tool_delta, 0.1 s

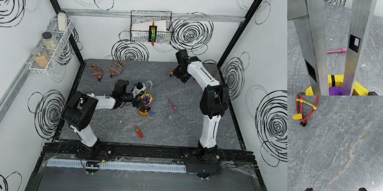R 253 776 652, 8 92 38, 76 19 -63, 50. L 25 793 505, 92 34 20, 26 -14 -96, 66. Camera 930, 1 84 55, 100 -1 0

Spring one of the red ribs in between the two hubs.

R521522529486514519500 L558504489498513510459
